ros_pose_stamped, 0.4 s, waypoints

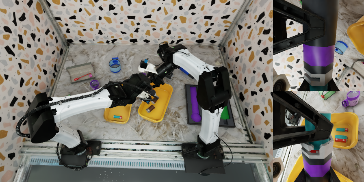R 289 -20 163, -35 71 -61, 91 12 -39, 35. L 299 37 207, 84 -7 -54, -35 68 -64, 26. Camera -136 0 842, 50 3 -87, 3 -100 -2
right_pose: {position: {x: 0.2891, y: -0.0199, z: 0.1625}, orientation: {x: -0.651, y: -0.617, z: -0.132, w: 0.422}}
right_gripper: {position: 0.0349}
left_pose: {position: {x: 0.2994, y: 0.0371, z: 0.2065}, orientation: {x: -0.333, y: 0.810, z: -0.220, w: 0.429}}
left_gripper: {position: 0.0258}

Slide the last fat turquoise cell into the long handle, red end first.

right_pose: {position: {x: 0.2890, y: -0.0257, z: 0.1574}, orientation: {x: -0.663, y: -0.615, z: -0.119, w: 0.411}}
right_gripper: {position: 0.0214}
left_pose: {position: {x: 0.2977, y: 0.0311, z: 0.1990}, orientation: {x: -0.334, y: 0.816, z: -0.221, w: 0.417}}
left_gripper: {position: 0.0118}
